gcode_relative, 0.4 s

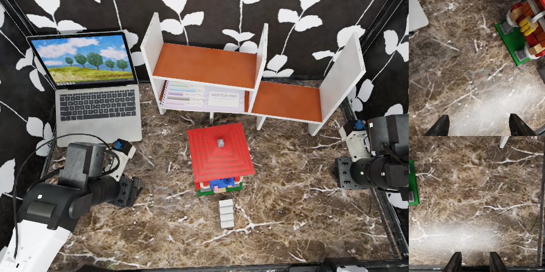R 232 -299 251, 38 0 -92, 1 -100 1, 31. L 238 219 196, 42 -30 -86, -37 -92 14, 64. Camera 22 40 818, 49 -2 -87, -3 -100 1

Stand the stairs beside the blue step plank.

T1 G91 G1 X0.0 Y0.1 Z-0.5 A0.0 B0.2 C-0.2 S31.6
T2 G91 G1 X3.0 Y37.9 Z45.2 A4.6 B0.4 C12.7 S63.9
